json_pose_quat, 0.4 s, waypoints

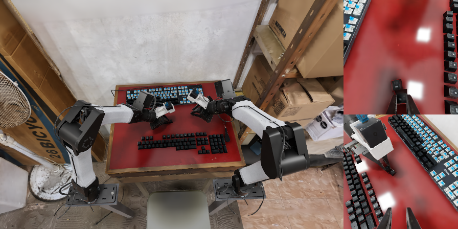R 317 -140 129, 32 66 -68, 89 -45 -1, 21. L 330 -10 35, 18 -67 -71, -97 -23 -3, 14. Camera -164 -28 853, 54 -1 -84, -4 -100 -1
{"right": {"position": [0.317, -0.140, 0.129], "rotation": [0.214, -0.780, -0.480, -0.338], "gripper": 0.021}, "left": {"position": [0.330, -0.010, 0.035], "rotation": [0.222, 0.722, -0.580, 0.306], "gripper": 0.014}}

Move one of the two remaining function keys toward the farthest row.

{"right": {"position": [0.316, -0.140, 0.129], "gripper": 0.020}, "left": {"position": [0.310, 0.009, 0.050], "rotation": [0.192, 0.869, -0.423, 0.168], "gripper": 0.011}}
